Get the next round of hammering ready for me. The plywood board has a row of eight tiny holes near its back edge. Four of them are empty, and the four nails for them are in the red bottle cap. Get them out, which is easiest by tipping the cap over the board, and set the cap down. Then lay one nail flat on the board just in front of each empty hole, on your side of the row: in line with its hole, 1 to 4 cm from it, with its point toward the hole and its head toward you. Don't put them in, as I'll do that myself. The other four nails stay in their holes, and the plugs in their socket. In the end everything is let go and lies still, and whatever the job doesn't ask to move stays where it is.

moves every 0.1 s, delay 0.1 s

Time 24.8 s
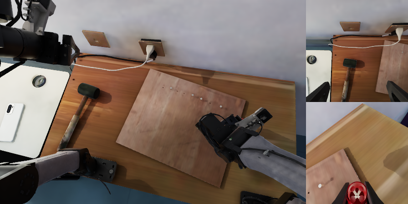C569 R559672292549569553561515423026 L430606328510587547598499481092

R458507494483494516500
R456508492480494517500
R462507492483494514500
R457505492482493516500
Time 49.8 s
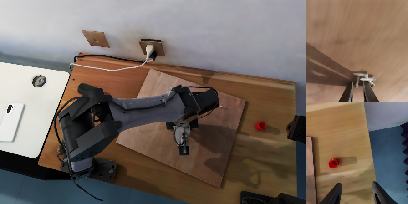C569 R595656280512595530593500463051 L509682292500600500400500495017

L504502501
L503502501
L503502501
L503502500
L502502500
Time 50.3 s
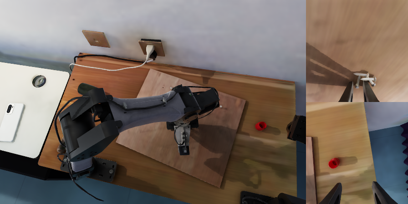C569 R595656280512595530593500463051 L509682292500600500400500495017

L502502500
L502502500
L502502500
L502502501
L501502501
L501502501
L501502501
L501502501
L501502501
L501502501
L501502500500500500495
L501502500500500500495
L501502500499500500492
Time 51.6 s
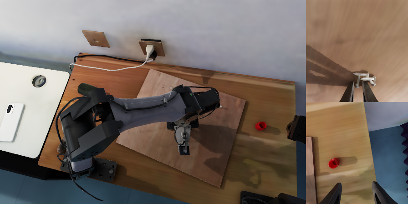C569 R595656280512595530593500463051 L509682292499600501400499496014

L501502500499500500493
L502502500499500499495
L503502499499500499495
L503502499499500499495
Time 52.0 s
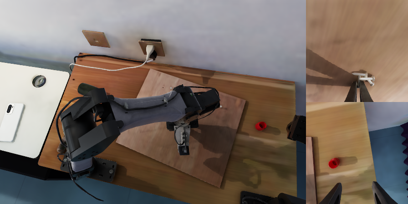C569 R595656280512595530593500463051 L508682292498600501400498496006

L503502499499500499495
L502502499499500499505
L502501499
L502502499
L502502499
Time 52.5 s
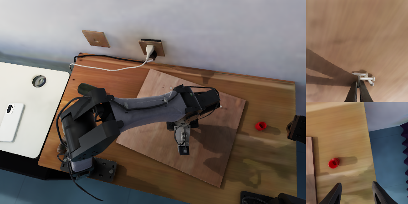C569 R595656280512595530593500463051 L508682292498600501400498496006

L502502499
L502502499
L502502499
L502502499
L502502498
L502502498
L502502499
L502502499
L502502499
L502496499500500497500
L502491499500500496500
L503482499502499493500
L503472500503499491500
L502469501503495490500
L499466502502491492500
L496470502501485495500
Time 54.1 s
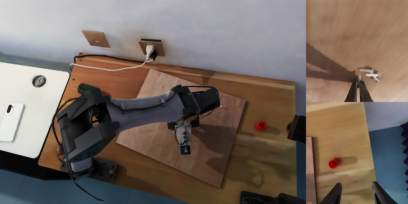C569 R595656280512595530593500463051 L511679293505600504400505494006

L494476502500480497500
L492479504500475498500
L492479507500472499500
L491479510500470499500
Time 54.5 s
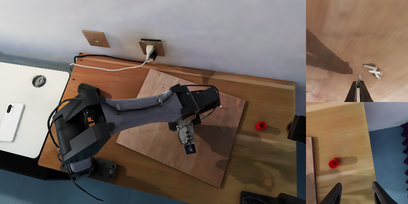C569 R595656280512595530593500463051 L511678293506600504403507476006

L491479512500468500500
L490480512499468501500
L489482510499468501500
L487485509498467502500
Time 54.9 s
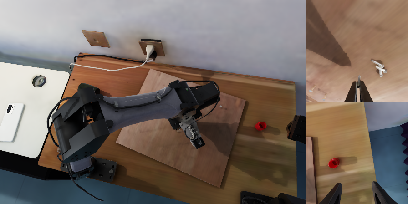C569 R595656280512595530593500463051 L512676297507600505414509451006

L486488508498467503500
L487488509497467503500
L487488510498467503500
L487487509498467503500
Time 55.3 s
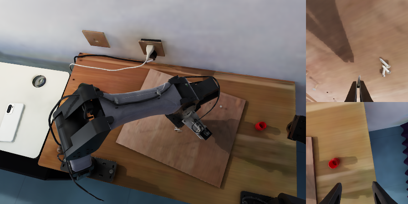C569 R595656280512595530593500463051 L511677299505600505431507428006

L487487509498468503500
L487487508497468503500
L487487509497468502500
L487488509497467502500
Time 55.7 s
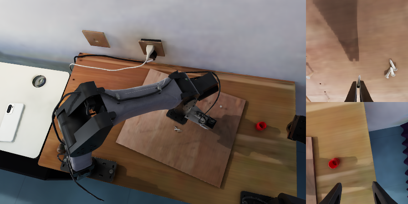C569 R595656280512595530593500463051 L510677302504600504454505411006

L487487508498467502500
L489487507498467502500
L489487507497468501500
L489487508497468501500
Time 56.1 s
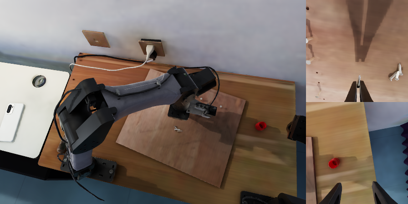C569 R595656280512595530593500463051 L509677305503600503478504403006

L489487508497467501500
L490487507497467501500
L490487506497468500500
L490487505497468500500
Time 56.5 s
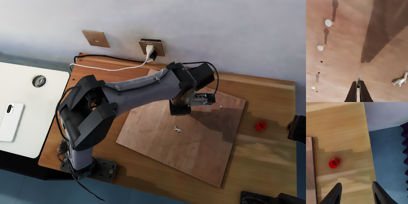C569 R595656280512595530593500463051 L508677308502600503510503401006

L490487506497468499500
L491487506497467499500
L492487506497467499500
L493487506497467498500
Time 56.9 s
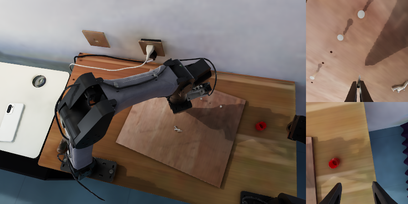C569 R595656280512595530593500463051 L507677311502600503538502408006

L494487506497468498500
L494487506497468498500
L494487507498468498500
L495487508498468498500
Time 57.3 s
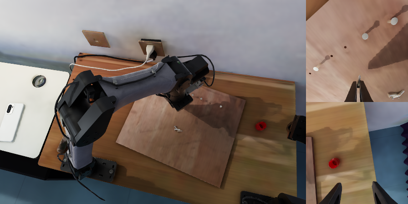C569 R595656280512595530593500463051 L506677313503600502563500422006

L495487508498467497500
L495487509499467497500
L495487509499467497500
L496487509500470497500
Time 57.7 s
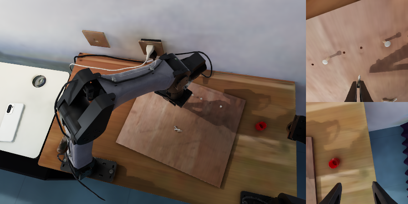C569 R595656280512595530593500463051 L505677315503600502580499440006

L497487509500472497500
L498488508501476497500
L498490508500480498500
L499494506500486499500
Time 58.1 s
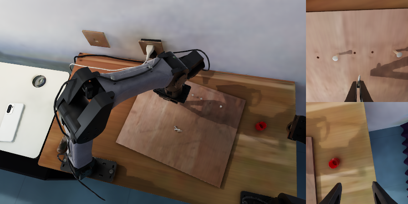C569 R595656280512595530593500463051 L505677317504600502593497462006

L498497505499490500500
L499497504499494500500
L499495504499495500500
L500494505500496499500
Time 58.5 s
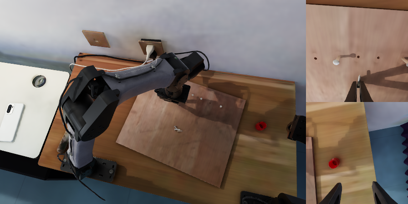C569 R595656280512595530593500463051 L504680317501600501594499467006

L499494504500496500500
L499494504500497500500
L499492504500497499500
L498491504500497499500
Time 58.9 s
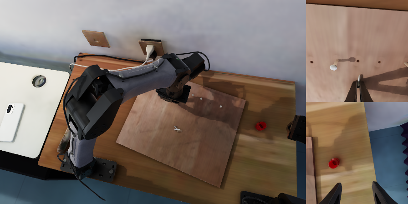C569 R595656280512595530593500463051 L505682317501600500595499468006

L498491503500497499500
L498491503500497499500
L498491503500497499500
L498491503500497499500
L498491503
L499492502
L499492500
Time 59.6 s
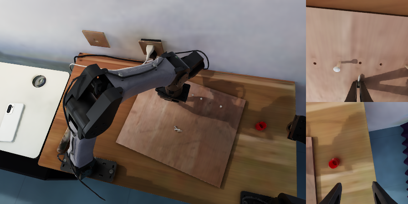C569 R595656280512595530593500463051 L504681319502600501595499470006

L498493498
L497494497
L498495498
L499495499
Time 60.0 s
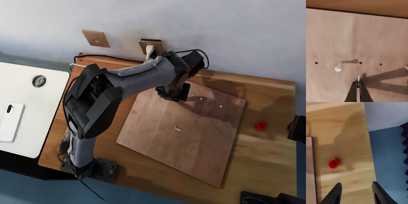C569 R595656280512595530593500463051 L504681318501600500596499471006

L500495499
L500495500
L501495500
L501496500
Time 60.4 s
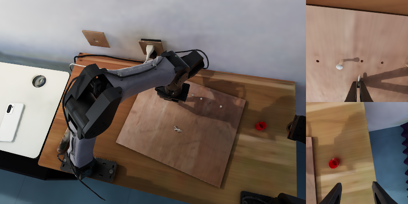C569 R595656280512595530593500463051 L504680318501600500596499471006

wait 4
L500504500499500501500
L500507500
L500508500499500502500
L500510500
L500510500498500502514
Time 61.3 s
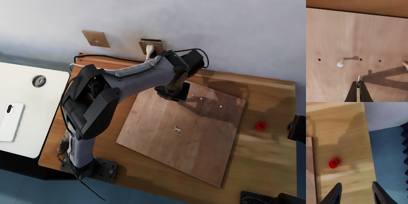C569 R595656280512595530593500463051 L504680318502600501596499471006

L500510499498500502512
L500509499498500502507
L500510500
L500510500
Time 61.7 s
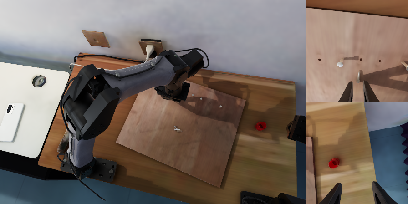C569 R595656280512595530593500463051 L504679318502600500596499471018

L500510500
L499506499499500501500
L498501499500500501500
L499487499502501498500
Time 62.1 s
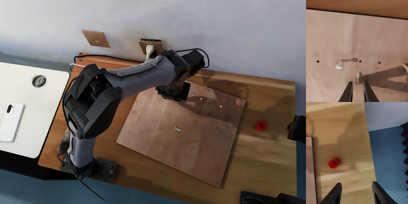C569 R595656280512595530593500463051 L504680319501600500596499471018

L499477499504501496500
L500473496504504495500
L501470493505507494500
L501478486504513496500
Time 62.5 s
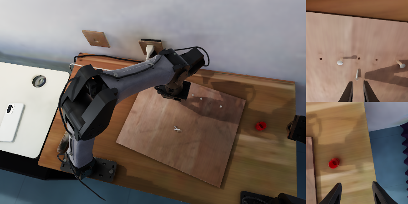C569 R595656280512595530593500463051 L505676319504600502595497470018

L499488481502518499500
L501495476502524500500
L502497474502528500500
L503495474502530500500
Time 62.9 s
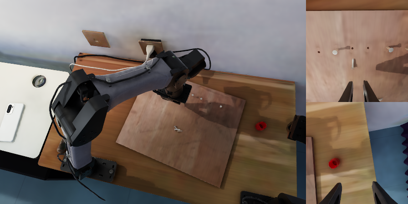C569 R595656280512595530593500463051 L505674313504600502589497455018

L506493476503531498500
L507492477504532498500
L506493477504532498500
L507494478504532497500
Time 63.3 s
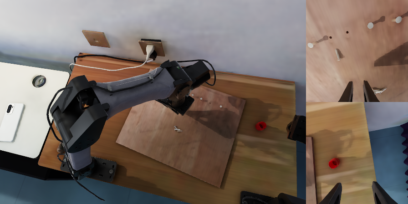C569 R595656280512595530593500463051 L507674305503600501574499432018

L507494478504532497500
L507494478504532497500
L508494479504532496500
L509494479504532495500
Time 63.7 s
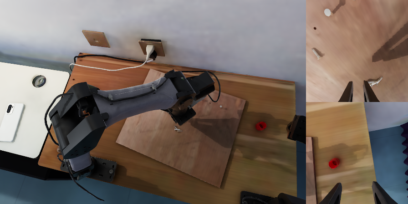C569 R595656280512595530593500463051 L508674299502600501555499416018

L508494479504532495500
L509494480504531495500
L509494480504530495500
L508495483504526495500
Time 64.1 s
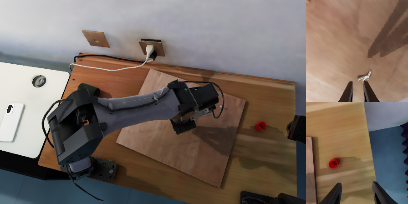C569 R595656280512595530593500463051 L509674292503600501530500405018

L507495486504523495500
L505499492503517496500
L505502496502512497500
L504504498501508498500
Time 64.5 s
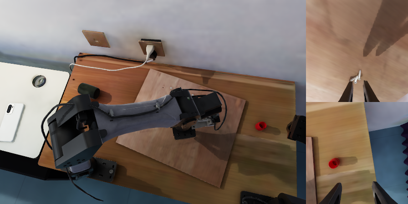C569 R595656280512595530593500463051 L510675288504600501512501401018

L503506498501507499500
L503509498501506500500
L503512498500505501500
L503514498500505501500
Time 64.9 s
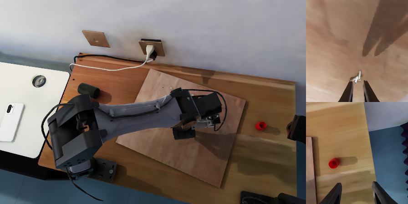C569 R595656280512595530593500463051 L510676287503600501510501400018

L503511499500505500500
L505507499501504499500
L505505499501504498500
L505504499501504498500
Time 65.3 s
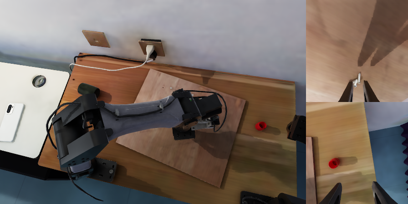C569 R595656280512595530593500463051 L510677287501600500509500400018

L505504499501504498500
L504504499501504499500
L503504499501504499500
L501504499
L500503500
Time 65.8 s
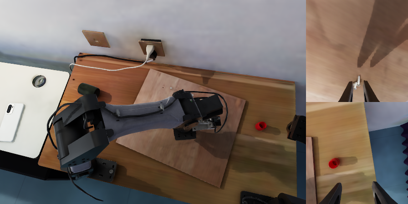C569 R595656280512595530593500463051 L512678287503600501506501400018

L498503500
L497503499
L497502499
L498501500
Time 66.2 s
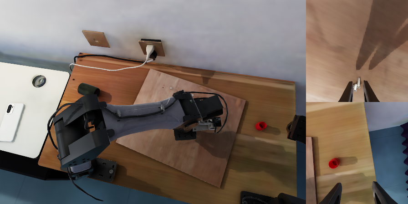C569 R595656280512595530593500463051 L511678287503600501505501400018

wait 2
L499503500499499501500
L498506499499499502500
L498506499
L499507500499499502500
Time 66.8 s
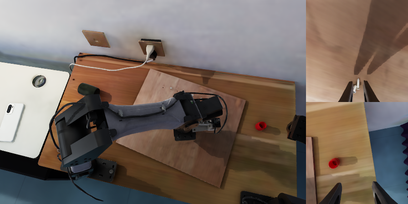C569 R595656280512595530593500463051 L511680287502600500505500400018

L500507500499499502500
L500508500499499503500
L501505501
L502503501
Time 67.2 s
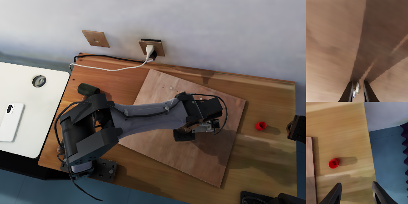C569 R595656280512595530593500463051 L510682286499600499505500400018

L502503501
L502503501500499501495
L502503501500499501495
L502503501500499501492
L502503502500499500493
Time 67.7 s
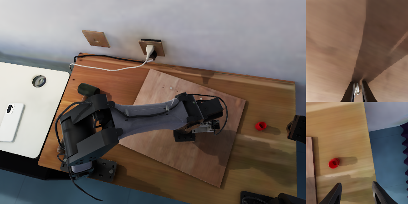C569 R595656280512595530593500463051 L510682286499600499505499400012

L501503503501499500494
L501503504501499500495
L501503504
L501503504
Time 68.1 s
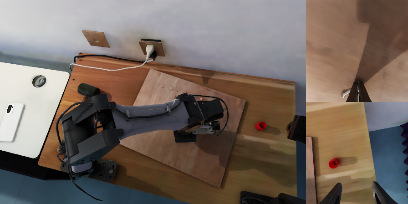C569 R595656280512595530593500463051 L510682285498600498504498400003

L500502504
L500502504
L500502504502499500505
L500502504
L500503504
L500503504
L500502504
L500502504
L500502504
L500502504
L500503504
L500502504
L500502504
L500503504
L500502504
L500497502502499498500
L500491500502499497500
L500481501503498494500
L500471502504498491500
L501468506505494491500
L503466510505490490500
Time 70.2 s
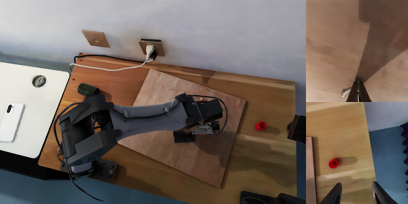C569 R595656280512595530593500463051 L510681285500600499504499400003

L504472517503484492500
L503478522502479494500
L503480528502474495500
L505481530502471495500
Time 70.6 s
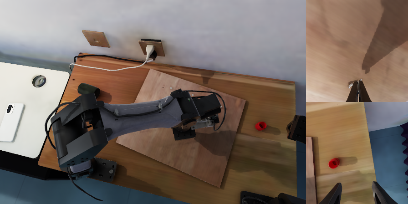C569 R595656281512595530593500463051 L510678289504600501517500401003

L504484530501470497500
L501489530499469499500
L498491529499469500500
L497490528499469500500
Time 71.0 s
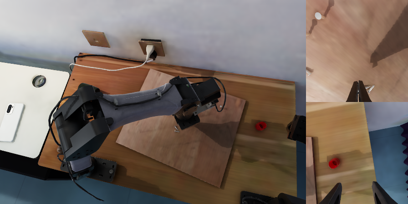C569 R595656281512595530593500463051 L513676298506600502542499409003

L497489527499469500500
L498489528499469500500
L497490528499468500500
L496490528498468500500
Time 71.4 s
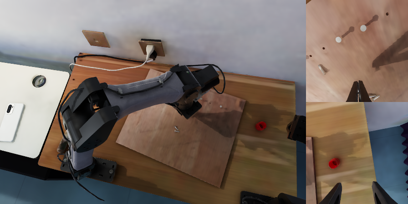C569 R595656281512595530593500463051 L513676307506600503566498425003

L496490526498469500500
L496489525499470499500
L496490520499475500500
L496490516499479500500
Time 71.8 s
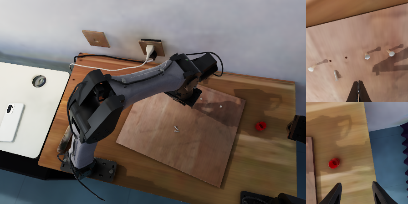C569 R595656281512595530593500463051 L513676315506600503584497446003

L497495511498484501500
L496498506498489502500
L495500503498492502500
L495499502498494502500
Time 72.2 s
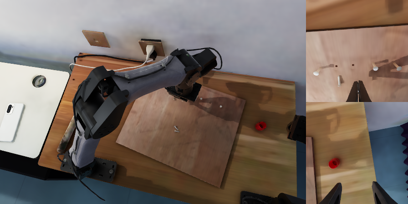C569 R595656281512595530593500463051 L513679318504600502590497457003

L496498503499495502500
L497498503499496502500
L497498503499496502500
L496495503499497501500
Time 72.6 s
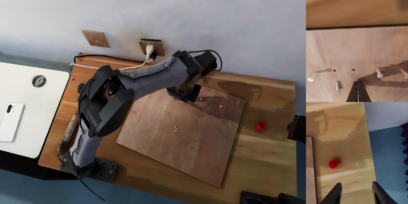C569 R595656281512595530593500463051 L513682318502600500591499458003

L496492502500497501500
L496492502500497500500
L496492502500497500500
L496492503500497500500
L496492502500497500500
L496492502500497500500
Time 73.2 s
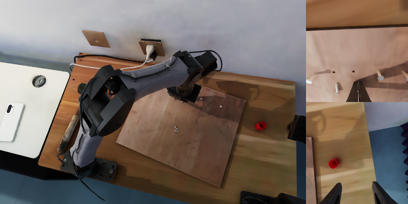C569 R595656281512595530593500463051 L513682318501600500591499459003

L497492502
L499492501
L501492500
L502493501
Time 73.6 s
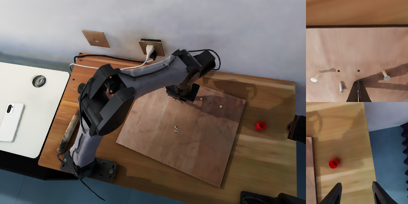C569 R595656281512595530593500463051 L512682319500600499592500461003

L503493501
L503493501
L502494501
L502495500
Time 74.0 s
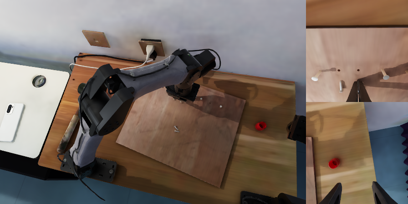C569 R595656281512595530593500463051 L512681319500600499592499461003

L501495500
L501497500
hold
hold
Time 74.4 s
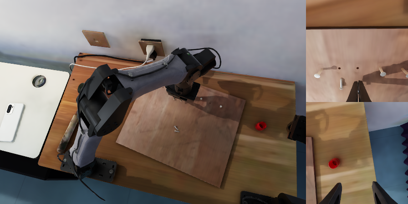C569 R595656281512595530593500463051 L512680319501600500592499461003

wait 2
L500504499499500501500
L500507500
L500508500
L500509499499500502500
L500509499499500502515
L500509500499500502515
L500509500499500502510
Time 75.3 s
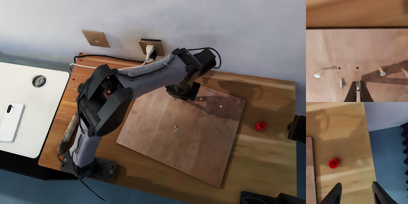C569 R595656281512595530593500463051 L512680319501600500592499461012

L500509500
L499510499
L498511498498500503500
L498505498499500502500
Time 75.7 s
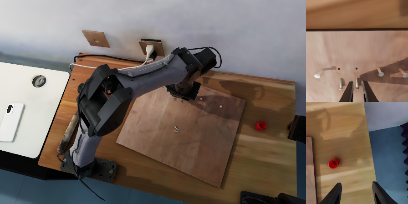C569 R595656281512595530593500463051 L513680319502600500592498461017

L498498499500500500500
L499483499502501497500
L499472499504501495500
L499468498504505494500
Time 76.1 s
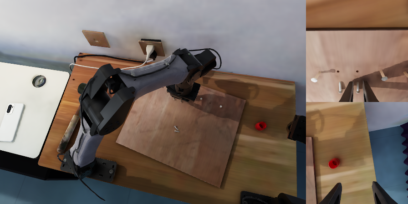C569 R595656281512595530593500463051 L512681319501600499592499461017

L498465496505508494500
L496474492504514496500
L493484488502519499500
L492491486501525500500
